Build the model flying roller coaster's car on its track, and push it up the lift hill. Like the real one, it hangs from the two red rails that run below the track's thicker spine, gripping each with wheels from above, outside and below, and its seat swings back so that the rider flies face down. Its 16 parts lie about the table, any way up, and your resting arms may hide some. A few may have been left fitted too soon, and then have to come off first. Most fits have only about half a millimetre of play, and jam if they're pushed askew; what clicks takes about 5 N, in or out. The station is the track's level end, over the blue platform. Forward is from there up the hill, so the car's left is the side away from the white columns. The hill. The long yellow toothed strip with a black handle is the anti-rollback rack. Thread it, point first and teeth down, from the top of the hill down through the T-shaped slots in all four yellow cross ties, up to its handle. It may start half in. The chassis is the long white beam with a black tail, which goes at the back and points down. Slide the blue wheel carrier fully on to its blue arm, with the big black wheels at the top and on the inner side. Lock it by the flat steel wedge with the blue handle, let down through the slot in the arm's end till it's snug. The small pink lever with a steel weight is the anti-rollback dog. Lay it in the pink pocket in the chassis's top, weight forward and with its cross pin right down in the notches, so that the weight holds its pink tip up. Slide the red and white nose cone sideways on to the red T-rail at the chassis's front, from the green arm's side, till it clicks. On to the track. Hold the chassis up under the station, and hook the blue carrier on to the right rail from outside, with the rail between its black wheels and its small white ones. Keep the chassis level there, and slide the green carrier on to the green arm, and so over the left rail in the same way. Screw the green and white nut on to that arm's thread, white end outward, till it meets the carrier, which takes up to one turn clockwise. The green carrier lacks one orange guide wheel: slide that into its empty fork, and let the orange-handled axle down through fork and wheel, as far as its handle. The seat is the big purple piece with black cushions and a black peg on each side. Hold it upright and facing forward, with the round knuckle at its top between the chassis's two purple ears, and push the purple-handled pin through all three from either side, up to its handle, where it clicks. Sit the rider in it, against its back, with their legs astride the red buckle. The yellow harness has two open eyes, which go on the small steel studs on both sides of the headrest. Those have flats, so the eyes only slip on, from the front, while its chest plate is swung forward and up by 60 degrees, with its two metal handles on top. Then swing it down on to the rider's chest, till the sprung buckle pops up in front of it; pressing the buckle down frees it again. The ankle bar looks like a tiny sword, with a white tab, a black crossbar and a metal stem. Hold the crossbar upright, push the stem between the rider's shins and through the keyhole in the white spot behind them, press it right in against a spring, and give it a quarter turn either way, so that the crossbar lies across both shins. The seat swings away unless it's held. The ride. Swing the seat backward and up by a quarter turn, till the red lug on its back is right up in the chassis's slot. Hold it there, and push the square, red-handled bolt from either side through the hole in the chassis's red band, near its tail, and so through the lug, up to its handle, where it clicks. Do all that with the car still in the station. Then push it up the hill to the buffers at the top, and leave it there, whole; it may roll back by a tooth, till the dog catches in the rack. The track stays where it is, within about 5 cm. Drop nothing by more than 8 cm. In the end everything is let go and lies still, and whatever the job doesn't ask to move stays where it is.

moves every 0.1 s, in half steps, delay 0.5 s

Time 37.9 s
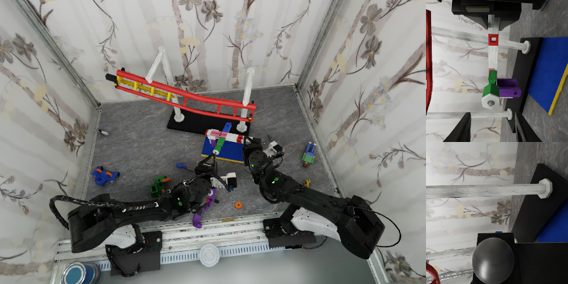C560 R528693361484524596508597477020 L496692340536518591510597477046

hold
hold
hold
hold
hold
